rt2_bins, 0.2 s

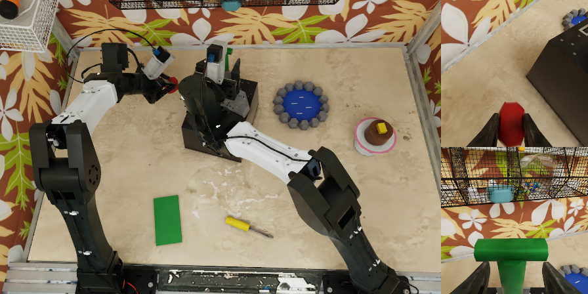R 512 32 237, 95 -29 -8, -29 -96 2, 59. L 544 205 101, 47 -60 -64, -78 -62 1, 30. Camera 3 0 866, 40 6 -91, 3 -100 -5

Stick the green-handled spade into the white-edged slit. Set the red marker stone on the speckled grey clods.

0 128 128 128 128 128 128 89 128 128 128 128 128 128 255
